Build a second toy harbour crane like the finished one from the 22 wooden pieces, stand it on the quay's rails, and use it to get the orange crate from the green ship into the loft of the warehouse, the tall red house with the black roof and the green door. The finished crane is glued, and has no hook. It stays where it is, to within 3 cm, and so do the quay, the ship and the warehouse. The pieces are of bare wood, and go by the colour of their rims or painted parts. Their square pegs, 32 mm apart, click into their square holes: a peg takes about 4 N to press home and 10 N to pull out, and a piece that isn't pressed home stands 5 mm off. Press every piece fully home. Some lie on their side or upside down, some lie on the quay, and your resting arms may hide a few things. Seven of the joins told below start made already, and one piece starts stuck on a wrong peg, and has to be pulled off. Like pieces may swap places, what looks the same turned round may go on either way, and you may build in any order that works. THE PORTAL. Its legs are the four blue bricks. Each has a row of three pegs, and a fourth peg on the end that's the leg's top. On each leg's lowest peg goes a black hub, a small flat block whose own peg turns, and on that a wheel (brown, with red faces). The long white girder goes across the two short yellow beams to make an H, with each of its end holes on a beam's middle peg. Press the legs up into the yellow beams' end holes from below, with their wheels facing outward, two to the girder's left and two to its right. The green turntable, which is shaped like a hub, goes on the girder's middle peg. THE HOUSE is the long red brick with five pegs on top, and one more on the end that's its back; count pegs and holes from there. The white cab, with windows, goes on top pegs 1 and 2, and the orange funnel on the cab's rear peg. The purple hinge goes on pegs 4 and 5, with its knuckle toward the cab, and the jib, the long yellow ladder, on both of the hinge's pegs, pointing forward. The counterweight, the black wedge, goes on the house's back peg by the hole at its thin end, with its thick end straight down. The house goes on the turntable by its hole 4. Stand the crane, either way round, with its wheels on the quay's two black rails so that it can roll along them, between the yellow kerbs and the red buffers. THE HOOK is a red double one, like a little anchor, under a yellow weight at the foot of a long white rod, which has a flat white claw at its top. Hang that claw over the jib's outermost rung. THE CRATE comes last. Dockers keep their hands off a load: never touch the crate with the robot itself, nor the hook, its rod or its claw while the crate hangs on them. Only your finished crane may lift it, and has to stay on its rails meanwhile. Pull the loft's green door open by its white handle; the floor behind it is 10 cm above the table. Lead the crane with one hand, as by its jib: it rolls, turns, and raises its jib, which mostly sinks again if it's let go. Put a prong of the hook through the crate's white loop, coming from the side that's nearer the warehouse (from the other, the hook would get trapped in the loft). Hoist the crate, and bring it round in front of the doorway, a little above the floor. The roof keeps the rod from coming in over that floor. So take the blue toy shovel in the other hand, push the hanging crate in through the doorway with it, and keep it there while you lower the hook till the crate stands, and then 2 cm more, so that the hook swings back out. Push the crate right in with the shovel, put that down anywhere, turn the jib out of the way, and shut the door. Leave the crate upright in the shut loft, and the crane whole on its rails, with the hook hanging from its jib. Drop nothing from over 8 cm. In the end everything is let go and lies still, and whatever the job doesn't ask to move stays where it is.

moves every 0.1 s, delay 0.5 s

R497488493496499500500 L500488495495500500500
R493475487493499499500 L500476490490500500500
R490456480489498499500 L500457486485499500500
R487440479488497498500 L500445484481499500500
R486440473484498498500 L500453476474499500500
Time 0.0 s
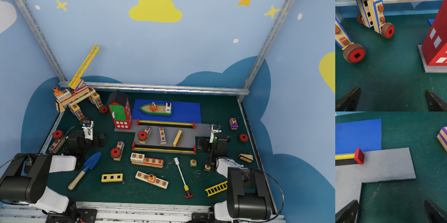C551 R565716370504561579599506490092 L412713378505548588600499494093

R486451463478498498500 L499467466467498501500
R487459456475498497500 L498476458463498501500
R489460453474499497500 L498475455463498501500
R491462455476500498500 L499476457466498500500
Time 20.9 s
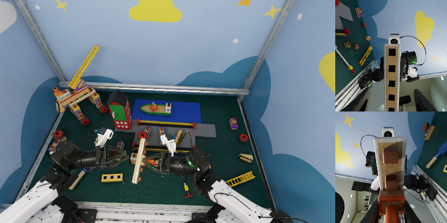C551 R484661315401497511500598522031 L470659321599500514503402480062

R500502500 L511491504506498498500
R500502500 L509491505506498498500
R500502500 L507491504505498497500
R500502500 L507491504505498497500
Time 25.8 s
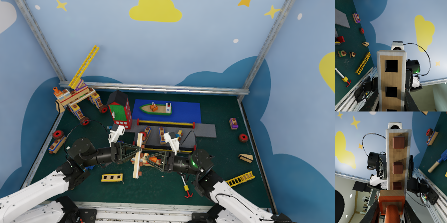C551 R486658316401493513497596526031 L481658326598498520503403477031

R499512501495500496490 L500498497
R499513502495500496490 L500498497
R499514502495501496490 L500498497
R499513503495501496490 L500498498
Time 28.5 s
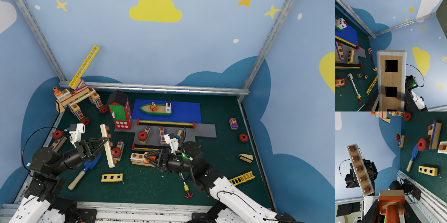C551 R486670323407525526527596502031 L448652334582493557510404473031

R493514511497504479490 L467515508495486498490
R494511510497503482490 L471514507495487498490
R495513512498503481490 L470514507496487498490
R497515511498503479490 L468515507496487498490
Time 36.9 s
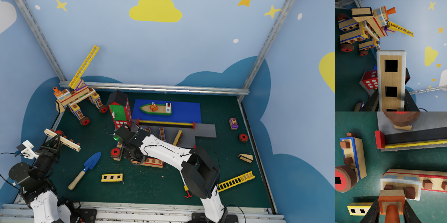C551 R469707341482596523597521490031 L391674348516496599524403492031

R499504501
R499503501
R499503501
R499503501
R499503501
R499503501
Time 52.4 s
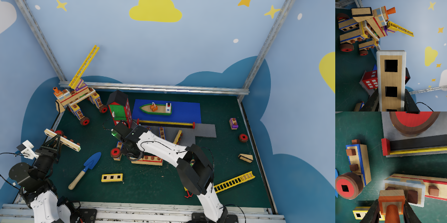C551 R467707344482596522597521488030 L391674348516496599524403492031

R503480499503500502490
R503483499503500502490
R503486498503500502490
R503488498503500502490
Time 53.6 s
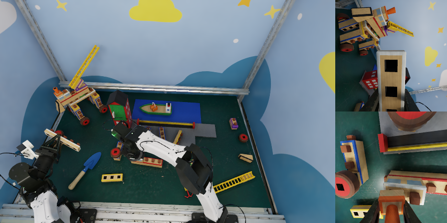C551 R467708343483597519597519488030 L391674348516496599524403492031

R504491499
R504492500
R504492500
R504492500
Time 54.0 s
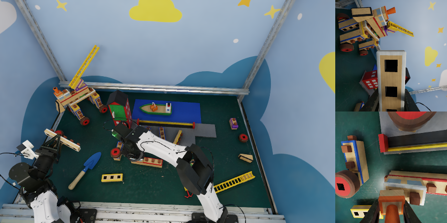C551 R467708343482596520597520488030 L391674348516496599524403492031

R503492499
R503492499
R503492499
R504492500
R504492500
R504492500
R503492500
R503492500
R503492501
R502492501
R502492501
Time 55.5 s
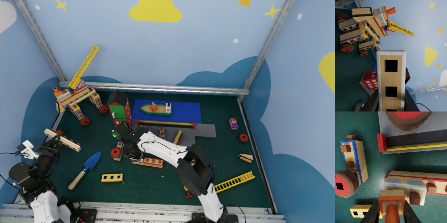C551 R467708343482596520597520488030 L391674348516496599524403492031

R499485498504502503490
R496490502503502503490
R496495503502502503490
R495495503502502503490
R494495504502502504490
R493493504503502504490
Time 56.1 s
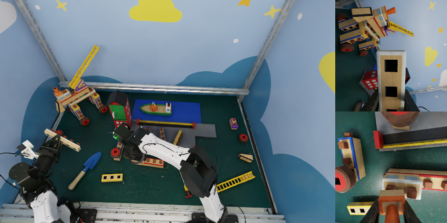C551 R469706341484596521598519489030 L391674348516496599524403492031

R493492505503502504490
R492491505503502504490
R492491505503501505490
R491491505503501505490
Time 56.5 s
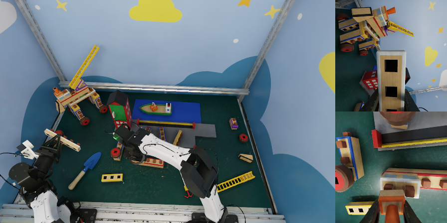C551 R470707340484596521598518489030 L391674348516496599524403492031

R491491505503501505490
R491490505503501505490
R491490505503501505490
R491490505503501505490
R492490504503501504490
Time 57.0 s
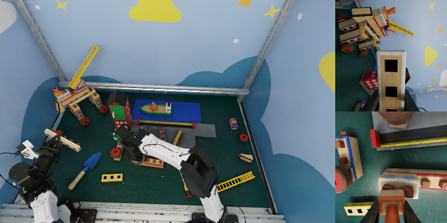C551 R470707340485597521598518489030 L391674348516496599524403492031

R494491503502501503490
R495492503502501503490
R496493502
R496493502
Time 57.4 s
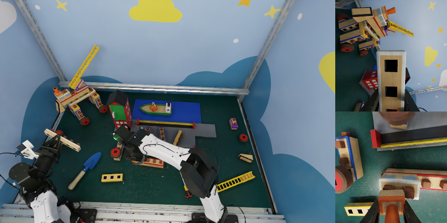C551 R470707340484596522598518489030 L391674348516496599524403492031

R497494502
R497495502
R498496501
R498497501
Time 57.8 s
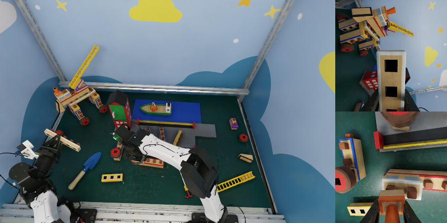C551 R469707341483596523597520488030 L391674348516496599524403492031

R498497501
R498497501
R498497501
R498497501
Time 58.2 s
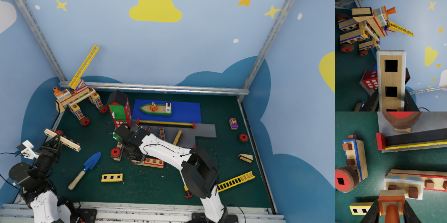C551 R469706341482595524597521488030 L391674348516496599524403492031

R498497501
R498497501
R498497501
R498497501
R501498499
R504498498
R504499498
R504503498
R503508499
R503510499
R503510499
R502508499
R502506499
R503506499
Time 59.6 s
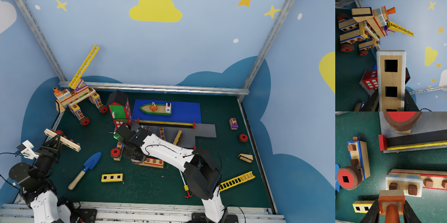C551 R469704341480595525597523488030 L391674348516496599524403492031

R503506499
R503507499
R503506499
R503506499
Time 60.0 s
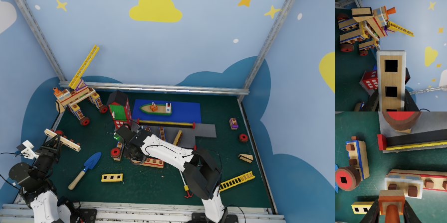C551 R469705341480595525597523488030 L391674348516496599524403492031

R503507499
R503507499
R503506499
R503506498
R503507499
R503506499
R503507499
R503507498
R503504498
R503502498
R503504499
R503506498
R503507498
R503507499
R503507498
R503507498
R503507498
R503507499
R503507499
R503505499
R502505499
R502505499
R502505499
R502504499
R502504499
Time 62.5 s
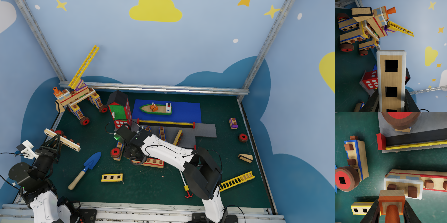C551 R469706341480595525597523488030 L391674348516496599524403492031

R502504499
R502504499
R501503500
R501502500
R501502500
R501502500
R501502500
R501502500
R501502500
R501502500
R501502500
R501502500
hold
R501505500
R500508500
R500509500
R499508501
R498506501
R498505501
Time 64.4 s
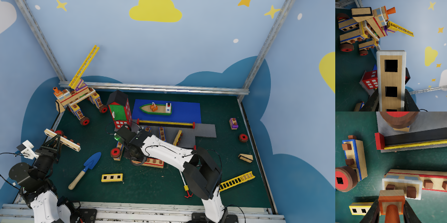C551 R470707341481595525597523488030 L391674348516496599524403492031

R498505501
R498505501
R498505501
R499505501
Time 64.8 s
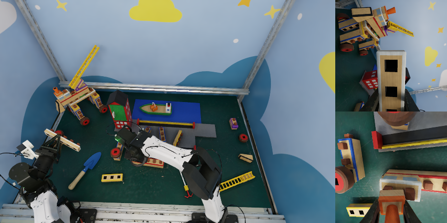C551 R470708340481595524597522488030 L391674348516496599524403492031

R499505501
R499505501
R499505500
R499505500
R500505500
R500505500
R500505500
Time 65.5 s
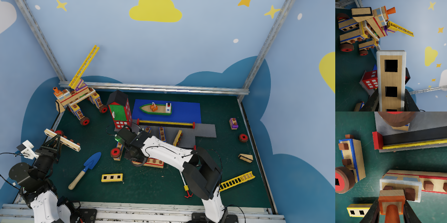C551 R470708341481595525597523488030 L391674348516496599524403492031

R500505500
R500505500
R498504502
R497503504
R495501506
R492500507498500500490
R491500508
R495500506
R498502502
R500502500497500498490
R499502499
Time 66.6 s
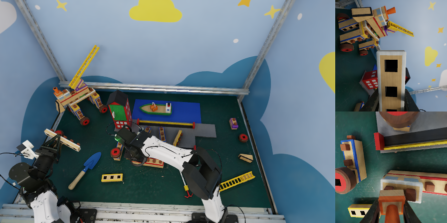C551 R469708341480595525597523488030 L391674348516496599524403492031

R499502499
R499502499
R499502499
R499502499
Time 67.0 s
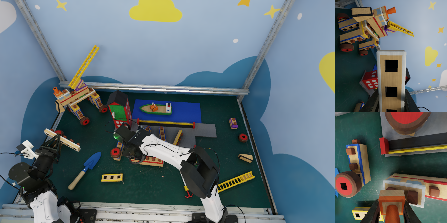C551 R467707343480594526596524488030 L391674348516496599524403492031

R500502499
R500502499
R500502499
R500502499
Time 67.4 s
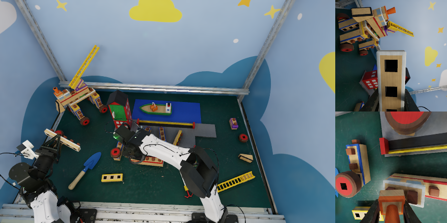C551 R467707343480594526596524488030 L391674348516496599524403492031

R500502498
R501501498
R501500498
R502501498
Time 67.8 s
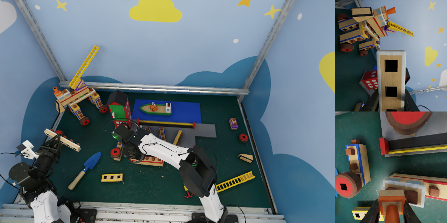C551 R467707343481595525597523488030 L391674348516496599524403492031

R502503497498499499490
R503503497
R503503497
R503503497
R503503497
R503503497
R503503497
R503503497
R503503497
R503503497
R503503498
R503503497
R503503497
R503503498
R503503498
R503503497
R501502500
R499501502
R498501503499500500490
R498501503
R498501501
R498501501
R498501501
R498501501
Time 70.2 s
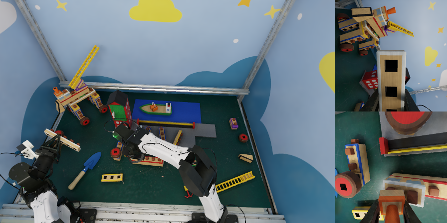C551 R467707344481595524597522487031 L391674348516496599524403492031

R498501501
R498501501
R498501501
R498501501
R498501501
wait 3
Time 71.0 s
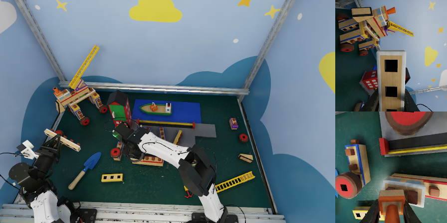C551 R467707344481595523597522487030 L391674348516496599524403492031

R499500501
hold
R500501500500500499490
R501503500
R502503499
R502503499
R502503499
R502503499
R502503499
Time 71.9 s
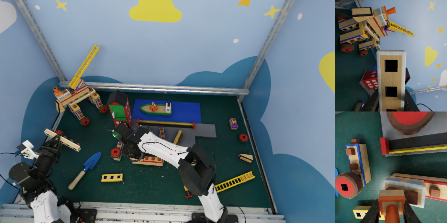C551 R467707344481595523597522487030 L391674348516496599524403492031

R502503499
R502503499
R502503499
R502503499
R502503499
R502503499
R502503499
R502503499
R502503499
R502503499
R500502501
R499501503
R499501503
R499501503
R499501503
R499501503
R499501503
R499501503
R499501503
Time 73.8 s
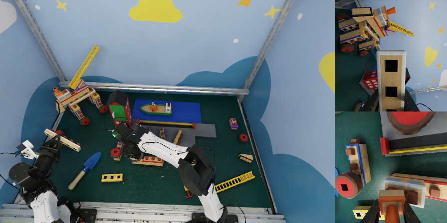C551 R467707344481596523597522487031 L391674348516496599524403492031

R499501503
R499501503
R499501503
R500501503
R499501503
R499501503
R500500503
R500499503
R500500502499501499490
R501502501
R501502501
R502502501
R502502501
R502502501
R502502501
R502502501
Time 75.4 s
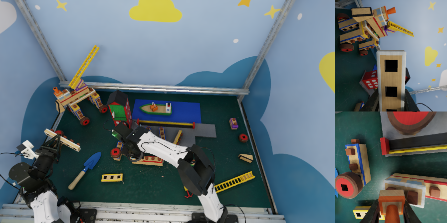C551 R467707344481596522597522487031 L391674348516496599524403492031

R502502501
R502502501
R502502501
R502502501
R502502501
R502502501
R502502501
R502502501
R502502501
R501501502
R499501503500501500490
R499501503
R500501503
R500501503
R500501503
R500501503
R499501503
R500501503
R500501503
R500501503
R499501503
R499501503
R500501503
R500501503
R500500503
R500499503
R501500502
R501502501499501499490
R502502501
R502502501
R502502501
R502502501
R502502501
R502502501
R502502501
R502502501
R502502501
R502502501
R502502501
R502502501
R502502501
R502502501
R502502501
R504495498
R507489494499500498490
R504486497
R502484501
R502483499
R503482497
R504481497
R504481497
R504481497
R504484497
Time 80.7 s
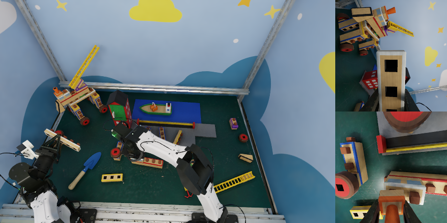C551 R467708343484597520597518487031 L391674348516496599524403492031

R505487497
R504488498
R503491499
R502493500502501502490
R502493500502501502490
R502493500
R502493500
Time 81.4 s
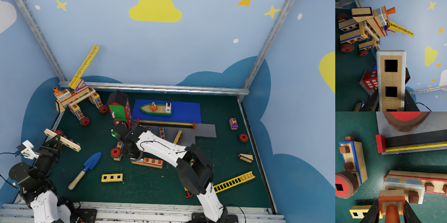C551 R468708343485597520597518487030 L391674348516496599524403492031

R501493500
R502493500
R502493500
R502493500
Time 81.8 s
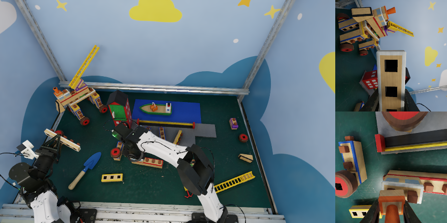C551 R468708343484597520597519487030 L391674348516496599524403492031

R502493500
R502493500
R502494500
R501494500
R500494501
R500494502
R500493502
R500494502
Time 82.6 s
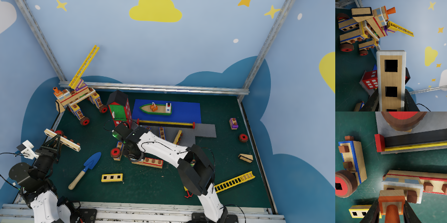C551 R468708342484597520597519487030 L391674348516496599524403492031

R499494501
R499494501
R497495503503502503490
R495495505504503504490
R493496507506503505490
R493496507505503504490
R493496506504502504490
R493496506504502503490
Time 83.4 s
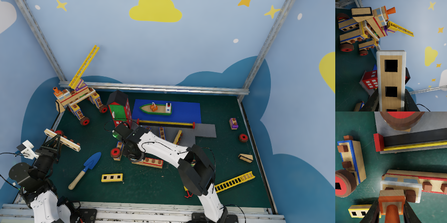C551 R469708342484597520597519487031 L391674348516496599524403492031

R495497505503502503490
R495496505503502502490
R495496504503502502490
R495496504503501502490
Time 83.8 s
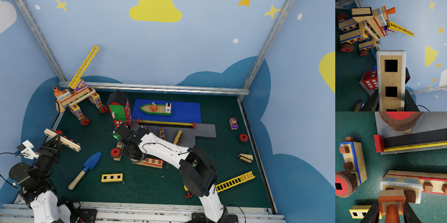C551 R468708343482596522597521486030 L391674348516496599524403492031

R495496504503501502490
R495497504502501502490
R496497504502501502490
R496497504502501502490
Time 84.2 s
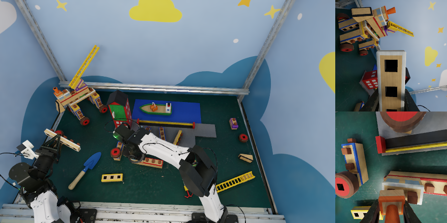C551 R468708343482596523597522486030 L391674348516496599524403492031

R496497504502501502490
R496497504502501502490
R495495504502501502490
R496494504502501502490
R497495504
R497495504
R497495504
R497495503
R496495503
R497495503
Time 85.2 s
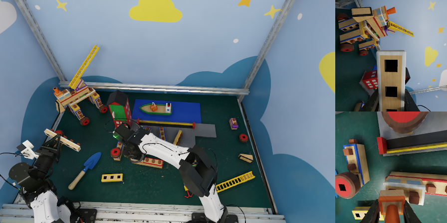C551 R468708343481595524596523485030 L391674348516496599524403492031

R497495503
R497495503
R497495503
R497495503
R497495503
R497495503
R497495503
R497498502
R498501502
R499502501501500500490
R500504499
R500504499499500499490
R501505498
R501504498
R501504498
R501504498
R501504498
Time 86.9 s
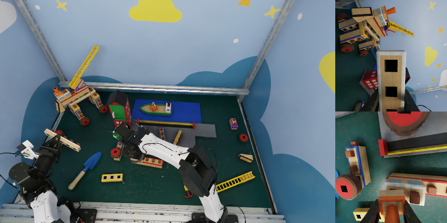C551 R467707344481595525596523485031 L391674348516496599524403492031

R500504498
R501504498
R501504498
R501504498
R501504498
R501504498
R501504498
R501504498
R501504498
R497504502500500500490
R493505505501501500490
R494505505
R494504505
R495503504497500497490
R496503502493500494490
R497504502490500492490
R500505499487499491490
R504507496485499489490
R507508496484500488490
R509509494484499487490
